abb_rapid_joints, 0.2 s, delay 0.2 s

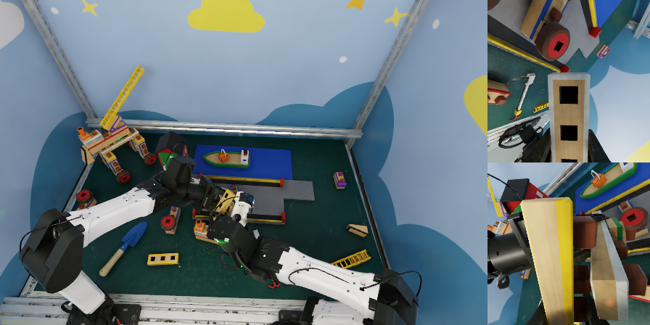R joints 65 70 49 -12 29 66, 233 -12 209, 76 45 -48, 3 -75 -66, 26. L joints -35 95 66 -11 35 -97, 319 -26 171, 20 -82 -53, 63 -31 71, 31. Camera -115 -76 901, 62 -1 -78, 3 -100 3
T_ROB_R: MoveAbsJ [64.7,69.7,49.0,-12.1,28.7,66.3], vmax, fine, tool0;
T_ROB_R: g_MoveTo 26.4;
T_ROB_L: MoveAbsJ [-34.8,95.3,66.1,-11.0,34.8,-96.8], vmax, fine, tool0;
T_ROB_L: g_MoveTo 31.1;

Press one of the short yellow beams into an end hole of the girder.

T_ROB_R: MoveAbsJ [64.8,70.0,48.9,-12.8,29.2,66.6], vmax, fine, tool0;
T_ROB_R: g_MoveTo 0.0;
T_ROB_L: MoveAbsJ [-35.0,95.3,66.0,-11.0,34.4,-96.8], vmax, fine, tool0;
T_ROB_L: g_MoveTo 0.0;
